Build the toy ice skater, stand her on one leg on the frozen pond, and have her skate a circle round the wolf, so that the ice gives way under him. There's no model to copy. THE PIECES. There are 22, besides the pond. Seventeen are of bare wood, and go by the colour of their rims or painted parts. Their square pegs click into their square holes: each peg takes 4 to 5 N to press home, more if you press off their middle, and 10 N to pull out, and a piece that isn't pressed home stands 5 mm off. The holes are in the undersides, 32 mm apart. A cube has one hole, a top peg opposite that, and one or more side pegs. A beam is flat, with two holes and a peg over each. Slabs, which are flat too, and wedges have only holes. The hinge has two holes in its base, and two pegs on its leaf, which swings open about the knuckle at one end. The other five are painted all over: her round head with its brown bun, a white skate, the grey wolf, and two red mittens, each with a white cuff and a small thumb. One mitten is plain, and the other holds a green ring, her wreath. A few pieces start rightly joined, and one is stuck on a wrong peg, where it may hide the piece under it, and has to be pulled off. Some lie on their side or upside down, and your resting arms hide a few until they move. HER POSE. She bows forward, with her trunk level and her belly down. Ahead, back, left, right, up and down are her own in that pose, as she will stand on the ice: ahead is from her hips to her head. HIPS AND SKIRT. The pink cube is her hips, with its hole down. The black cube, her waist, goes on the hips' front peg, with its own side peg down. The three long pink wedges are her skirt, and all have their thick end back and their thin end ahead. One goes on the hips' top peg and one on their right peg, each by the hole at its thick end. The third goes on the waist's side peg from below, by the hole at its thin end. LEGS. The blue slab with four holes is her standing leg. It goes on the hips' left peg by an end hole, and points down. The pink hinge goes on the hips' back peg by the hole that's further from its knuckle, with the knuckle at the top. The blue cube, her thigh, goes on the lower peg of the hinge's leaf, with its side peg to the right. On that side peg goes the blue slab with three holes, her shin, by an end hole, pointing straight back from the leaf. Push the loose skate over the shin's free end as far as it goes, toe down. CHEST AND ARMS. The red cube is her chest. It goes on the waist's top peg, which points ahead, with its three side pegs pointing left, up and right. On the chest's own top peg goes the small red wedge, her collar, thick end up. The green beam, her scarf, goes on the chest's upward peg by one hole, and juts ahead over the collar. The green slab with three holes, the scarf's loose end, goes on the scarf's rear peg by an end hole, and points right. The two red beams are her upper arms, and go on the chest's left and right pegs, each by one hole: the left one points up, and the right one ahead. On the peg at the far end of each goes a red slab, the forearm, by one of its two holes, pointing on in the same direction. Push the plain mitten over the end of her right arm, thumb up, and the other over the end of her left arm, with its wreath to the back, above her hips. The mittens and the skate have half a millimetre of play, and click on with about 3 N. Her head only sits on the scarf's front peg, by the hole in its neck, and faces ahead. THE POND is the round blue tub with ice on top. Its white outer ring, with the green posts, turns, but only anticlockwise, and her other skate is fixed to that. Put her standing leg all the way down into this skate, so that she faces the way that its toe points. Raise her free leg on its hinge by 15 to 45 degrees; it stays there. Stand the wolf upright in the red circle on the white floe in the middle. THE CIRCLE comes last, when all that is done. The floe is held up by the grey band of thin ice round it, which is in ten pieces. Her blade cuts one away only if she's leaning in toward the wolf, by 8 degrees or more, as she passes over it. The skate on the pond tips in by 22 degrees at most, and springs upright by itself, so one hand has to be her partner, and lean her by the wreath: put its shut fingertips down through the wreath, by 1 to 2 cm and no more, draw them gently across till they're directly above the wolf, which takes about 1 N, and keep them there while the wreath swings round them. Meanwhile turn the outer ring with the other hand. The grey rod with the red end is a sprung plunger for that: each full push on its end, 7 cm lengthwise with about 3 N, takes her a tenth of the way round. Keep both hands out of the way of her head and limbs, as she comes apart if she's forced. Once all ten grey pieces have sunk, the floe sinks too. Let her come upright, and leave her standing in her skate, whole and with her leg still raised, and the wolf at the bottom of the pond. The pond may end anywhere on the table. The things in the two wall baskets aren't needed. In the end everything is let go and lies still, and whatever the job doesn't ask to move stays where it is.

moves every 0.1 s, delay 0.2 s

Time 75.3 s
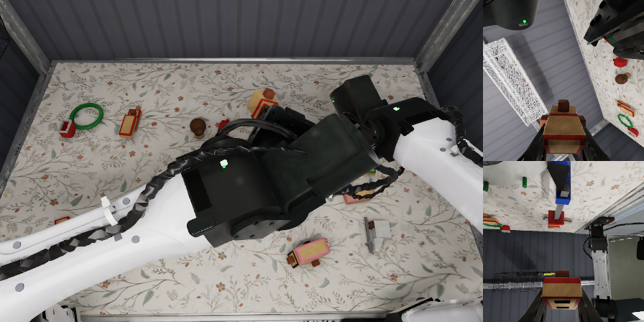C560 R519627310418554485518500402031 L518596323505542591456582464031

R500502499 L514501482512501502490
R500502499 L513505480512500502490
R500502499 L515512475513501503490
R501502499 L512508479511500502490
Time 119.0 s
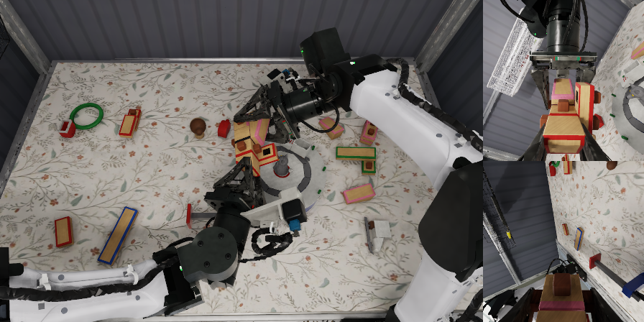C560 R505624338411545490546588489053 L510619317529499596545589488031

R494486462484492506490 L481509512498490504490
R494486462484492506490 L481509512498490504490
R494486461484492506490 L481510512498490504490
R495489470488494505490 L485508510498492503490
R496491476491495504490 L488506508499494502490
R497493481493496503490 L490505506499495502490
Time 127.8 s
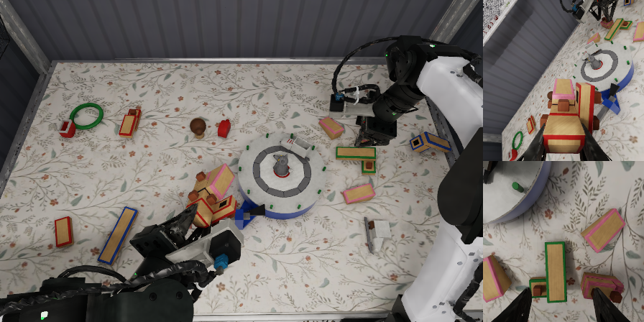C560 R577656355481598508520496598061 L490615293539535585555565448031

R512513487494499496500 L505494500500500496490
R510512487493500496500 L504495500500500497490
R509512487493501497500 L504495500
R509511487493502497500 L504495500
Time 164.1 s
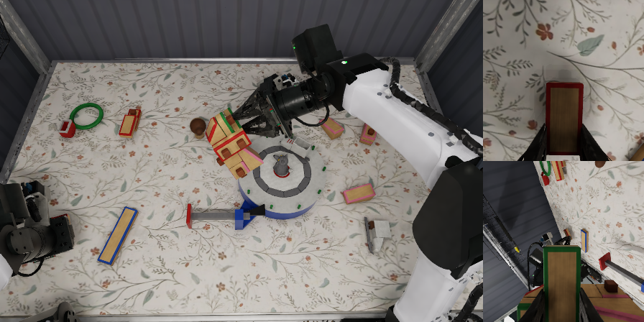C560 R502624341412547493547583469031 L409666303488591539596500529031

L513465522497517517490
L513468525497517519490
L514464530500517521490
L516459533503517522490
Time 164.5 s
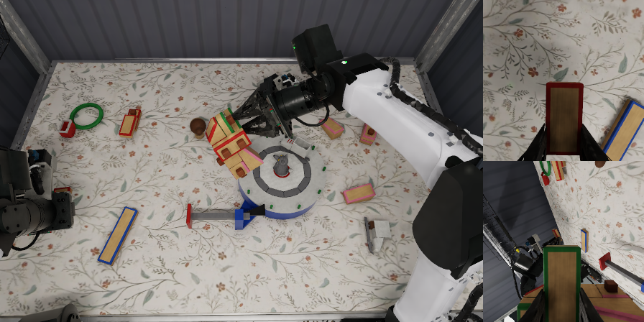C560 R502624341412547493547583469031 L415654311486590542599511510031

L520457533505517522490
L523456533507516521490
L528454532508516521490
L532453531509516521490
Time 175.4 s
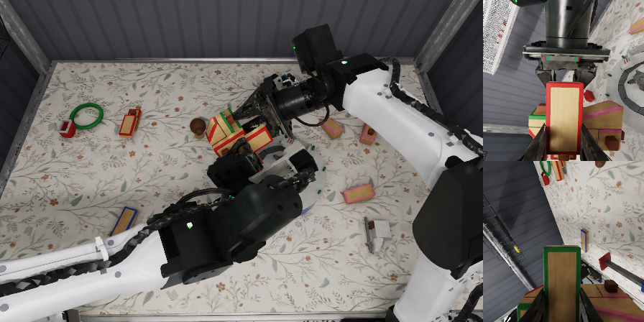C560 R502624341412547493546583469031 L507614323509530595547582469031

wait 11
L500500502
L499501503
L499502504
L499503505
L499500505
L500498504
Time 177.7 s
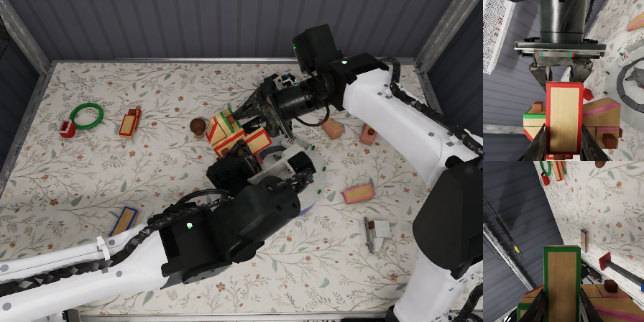C560 R502624341412547493546583469031 L507616323510532594546582468031

L500498503
L500498502
L499499502
hold
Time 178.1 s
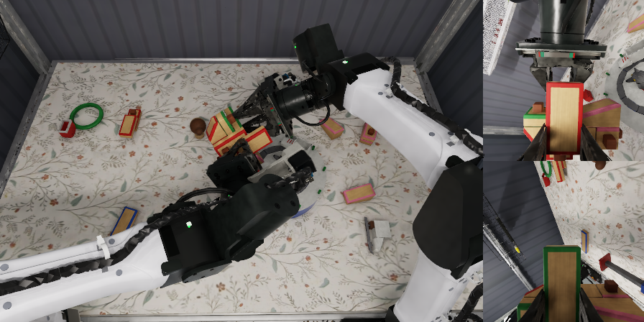C560 R503624341412547494546583469031 L507615323510531594547582468031

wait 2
R499500494497499500490 L495499503501498501490
R499498489496498501490 L491498505501496502490
R499500488495498500490 L489496506502495501490
R499501487494498500490 L487494507503494501490
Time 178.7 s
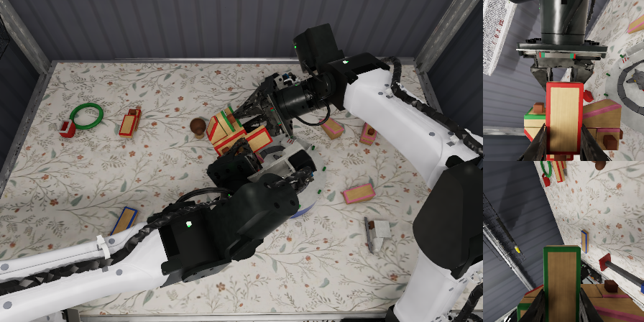C560 R503624341412547494546583469031 L507615324510531594547582468031

R498500486494497500490 L491494506502495500490
R496499484495496501490 L495495505502497499490
R498500486495497500490 L491495505502495500490
R499501489497498500490 L489495504502494501490
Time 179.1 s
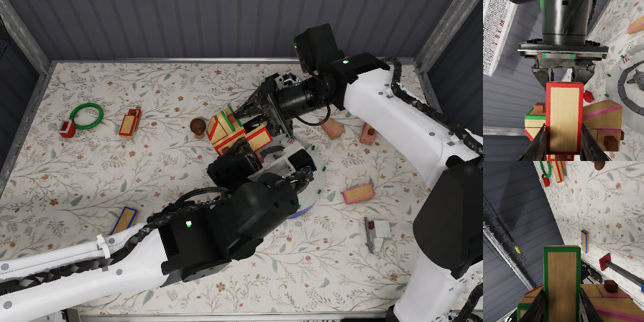C560 R503624340412547493546582467031 L507615324510531595547582469031

R500499492498498500490 L487498503502494503490
R501498493498499501490 L485501502501494505490
R500499491498498500490 L487498503502494503490
R499501490497498500490 L490495503502495501490
R499499492498498501490 L492498501501496502490
R499497493 L494501500500497502490
R498496494499499501490 L496503499499498502490
R498495495500499502490 L497504498499499503490
R499497498501499501490 L498504499499500502490
R500499500501500500490 L499503499
R500501502502501499490 L501502499499501500490
R500501502 L500502499
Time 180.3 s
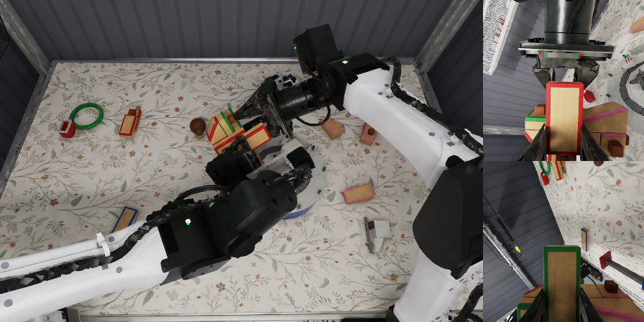C560 R503624341412547493546582467031 L507615325510531595547582468031

L500502499
L500502499
hold
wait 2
L501501498
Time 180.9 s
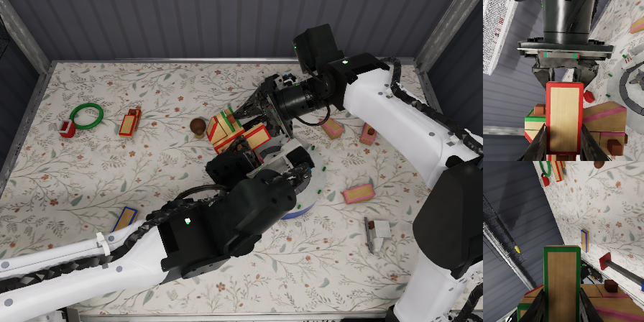C560 R503624341412547493546583468031 L507615325510531595547582468031

L500501498
hold
hold
hold
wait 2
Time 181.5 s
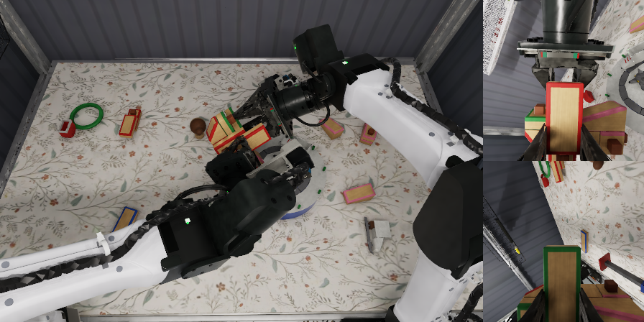C560 R503625341412547494546582468031 L507616325510531594547582468031

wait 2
R498497495498498502490 L498501501500499501490
R497494490497497503490 L497503502
R496488483495495505490 L492507505499497504490
R494483476492493507490 L487511507498495506490
R493477469490491509490 L483514509498493509490
R492472463487489511490 L479518511497491511490
R493472464487490511490 L480517511498492510490
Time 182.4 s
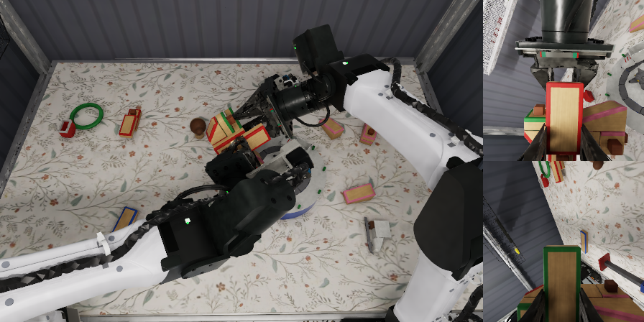C560 R502625340412547494547582468031 L506616325510532594547582468031

R494473466488490511490 L481517511498492510490
R494473467488491511490 L481518512498492510490
R494473467488490511490 L480518512498492510490
R494473467488490511490 L480518513498492510490
R494473467488490511490 L480519513498492510490
R496478474491492509490 L485514511498494507490
R497483480493494507490 L489511509499496505490
R498486484494495506490 L492509508499497504490
R498489488495496505490 L494507507500498503490
R498489488495496505490 L494507507500498503490
R499491490496497504490 L496505506500498502490
R499493493497497503490 L497504505500499501490
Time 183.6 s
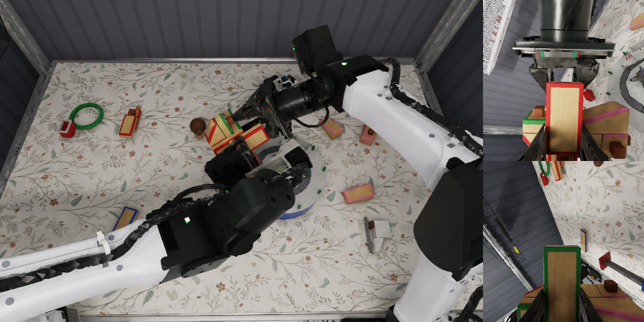C560 R502624340412547493547582468031 L506616325509531594546583468031

R500495495498498502490 L499502504500500500490
R500496497 L500501503
R501498499499499501490 L501500502500501499490
R501500502500500501490 L503498502501501498490
L503498502
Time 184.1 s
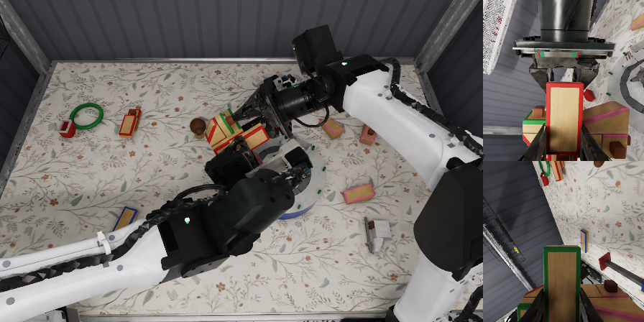C560 R502624340412547493547582468031 L506616325509531595546583468031

L503498502
L503498502
L503498502
L503498502
L502498501
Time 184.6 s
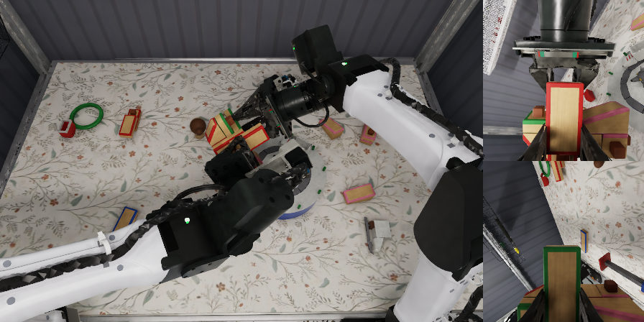C560 R502624340412547494547583468031 L506616326510531595546583468031

L502498501
L502498500
L502498500
L501498500
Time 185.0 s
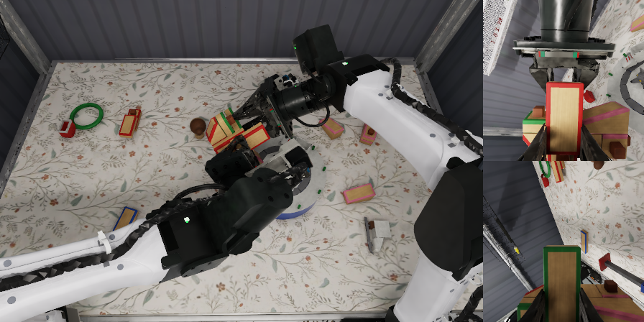C560 R503624341412547494547583468031 L506616326510531595546583468031

L501498500
L501498500
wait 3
R501505500499500498490 L499494501501499498490
R503510502498501497490 L496490502502498498490
R503510502499501497517 L497490501502498498490
R503509501499501497517 L497490501502498498490
R502509501499500497515 L497490501502498498490
R503510502499501496500 L496490501503498498490
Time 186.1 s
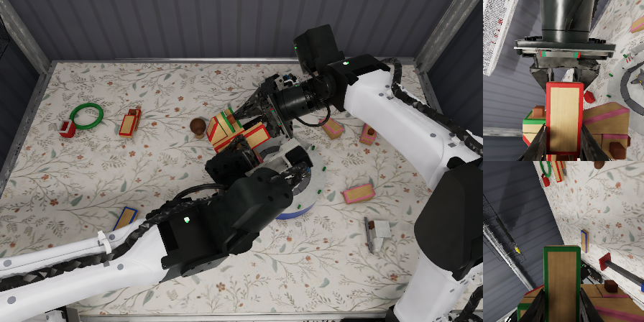C560 R503624340412546493546583468045 L507616326511531595547582468031

R503511502499501496500 L496490502503498498490
R503511502499501496500 L496490502502498498490
R511508504499501495500 L496491501502498498490
R519504505499501495500 L496491500502498499490
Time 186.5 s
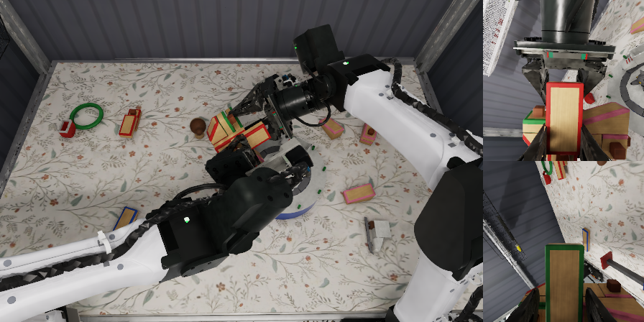C560 R502624340411545493545583468046 L507616326511530595547582468031

R527499506499502495500 L497491500502498499490
R532497507499502495500 L497491500502498499490
R533498504498502494522 L497491500502498499490
R532498500497501494522 L497491500502498499490
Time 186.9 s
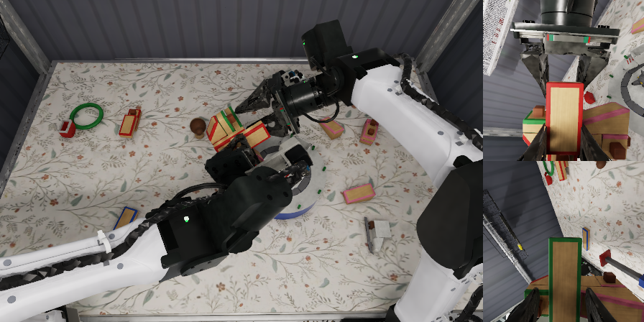C560 R508621342411545494545584468046 L506616326511530595547582468031

R532509497493504489511 L497491500502498499490
R534520496489508484500 L497491500502498499490
R534531495486512479500 L499491505499499496490
R536537495486515475500 L501491510496500493490
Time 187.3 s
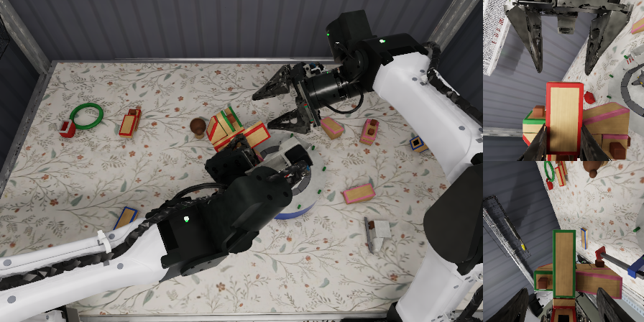C560 R516618343412547495546582465067 L506616326511530595547582468031

R538541494485517472500 L503491517490502488490
R541541492485519471500 L507494521485504485490
R543540493485520471500 L509499520481506483490
R546540492485521471500 L512507517477507483490
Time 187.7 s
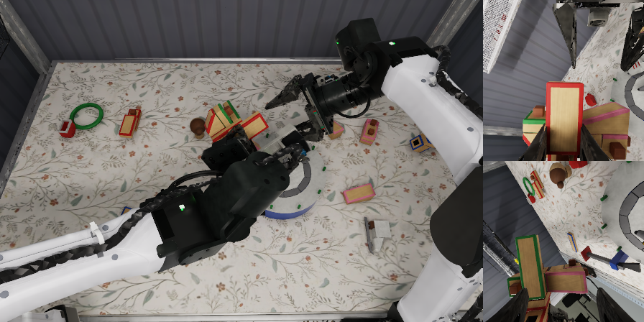C560 R524626342420561499553569450067 L505611331512533594555576466031

R548538491485521471500 L511513512475507483490
R549538489485521470500 L510514509473506482490
R551536487486521470500 L507512505473505482490
R552534485486522470500 L506509503473505481490
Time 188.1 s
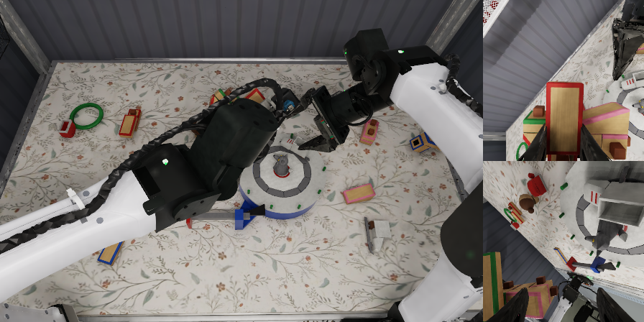C560 R533634340434575504554552434067 L506609338520547586567557452031

R555532483487522470500 L504507500473504481490
R556531482487522470500 L503506498473503481490
R558531480487522469500 L503505495473502481490
R559531479487523469500 L503504493473502480490
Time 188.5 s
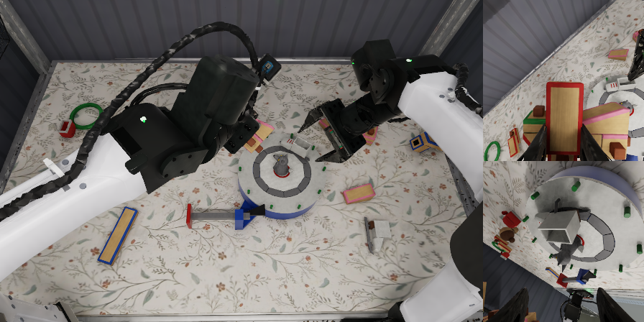C560 R544641337450586506550535420067 L504608342530560574575533443031

R559533478488522469500 L503506493473501481490
R558535477489522470500 L504507493473501481490
R549528481491517474500 L507508493478502485490
R547529483493516475500 L508512494479502485490
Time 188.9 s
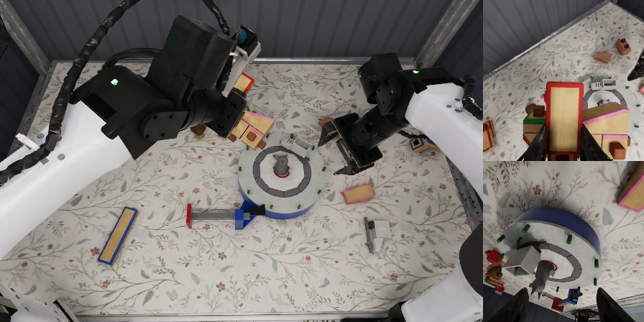C560 R555648332469595505539517409067 L501606343539569562581507442031

R547531483495515475500 L509515496479501485490
R543529483495513477500 L510513498482501486490
R541524484495512479500 L510515503480500484490
R538519488497511480500 L512518505479500482490
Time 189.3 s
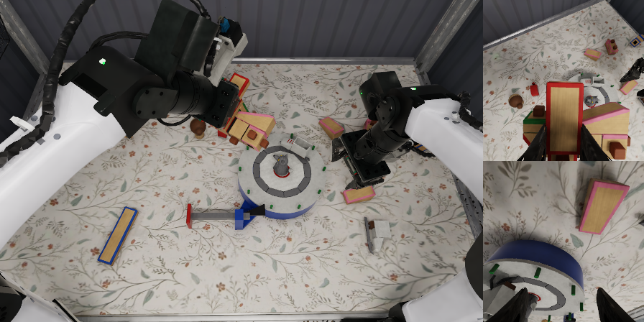C560 R563657327483598502529507405067 L500609344545573551583488445031

R532514489497509483500 L512520508476499480490
R527510489497506485500 L511522509475499479490
R523505492497504487500 L511520508475499478490
R522505491497503488500 L511517507475499477490
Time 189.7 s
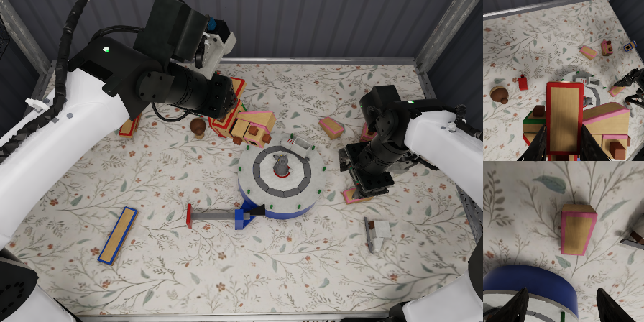C560 R567661326490599503523505403067 L500616348552576540583468454031

R521504490496503488500 L511512507476499476490
R521504490496503488500 L510510508476499475490
R520504489495503488500 L509508508477499475490
R520505489495503489500 L507506508477499474490
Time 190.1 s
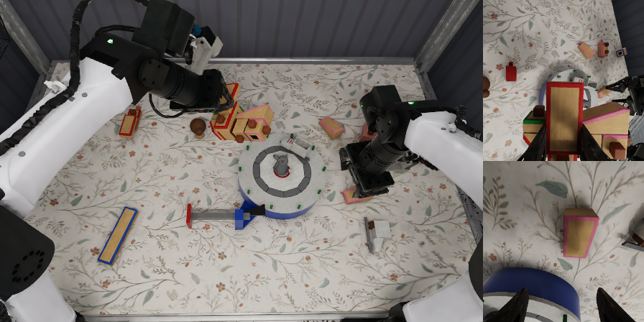C560 R567661326490599504522506403067 L498623352561574528579446471031

R520504489495503489500 L506505507477499474490
R520504489495502489500 L505503507476499474490
R520504489495502489500 L503501507476499473490
R520504489495502489500 L503500505477500474490
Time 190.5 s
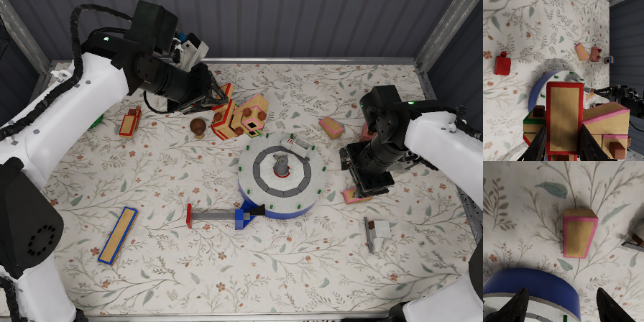C560 R568661326491599504522506403067 L495628357571568520570430490031

R520504489495502489500 L505497501482502478490
R520504489495502489500 L506495498484503480490
R518504491496502490500 L506492497486504481490
R515504492496502491500 L505493497487504481490
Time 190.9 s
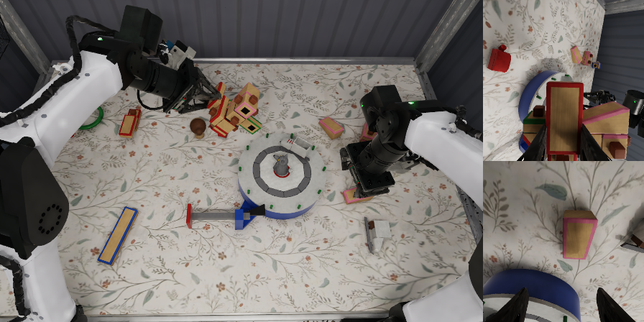C560 R569661326492600504522505403067 L493631361579560514560420506031

R511504493497501493500 L503495498487503482490
R509503494498501494500 L504496496489504485490
R508503495498501495500 L505496495488504485490
R507502496498501495500 L504497495488505485490
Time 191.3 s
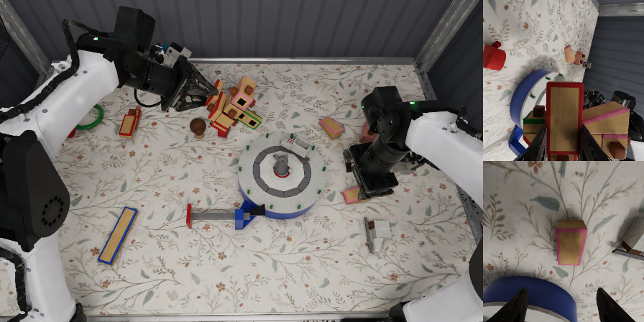C560 R571661325496600502521503402067 L491630363583554513552416514031

R507502496498501496500 L504496495489504485490
R507502496498500496500 L504495494491504487490
R506502497498500496500 L506494492492505489490
R506502496498500496500 L508496490493506490490
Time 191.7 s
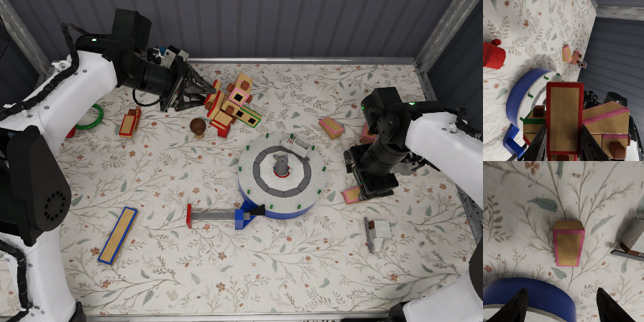C560 R571661325496600502521503402067 L490631364586550511548414519031

R506502497499500496500 L508496490493506490490
R506502497499500496500 L508496490493506490490
R506502497499500496500 L508497490493506490490
R506502497499500496500 L507497490493506490490
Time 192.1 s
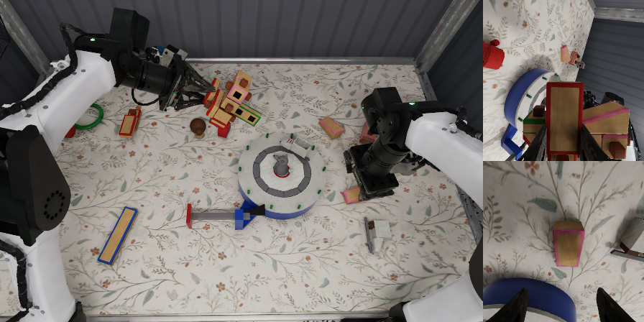C560 R571661325496600502520503402067 L490630364586550511547414519031

R506501497499500496500 L507497491493505491490
R505501497499500496500 L507497491493505491490
R504500498499500497500 L507497491493505491490
R503500498 L507497491493505491490
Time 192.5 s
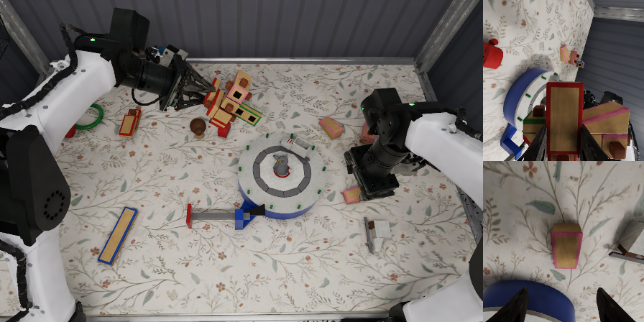C560 R572662324498600502521502402067 L490630364586549511547414519031

R502500498 L507498491493506491490
R502500498 L507498491493506491490
R502500498 L507497491493506491490
R501500498 L507497490493505491490
